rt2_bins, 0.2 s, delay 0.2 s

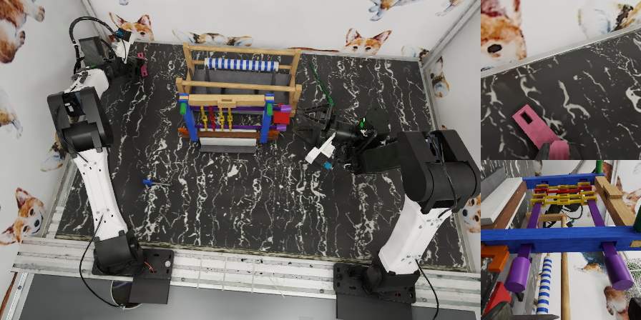R 383 -96 132, 21 98 0, 1 0 100, 84. L 649 433 26, 78 -35 -52, -40 -92 2, 14. Camera -33 35 801, 40 3 -92, 8 -100 1

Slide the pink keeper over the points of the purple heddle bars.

0 128 128 128 128 128 128 16 116 120 137 108 141 137 255
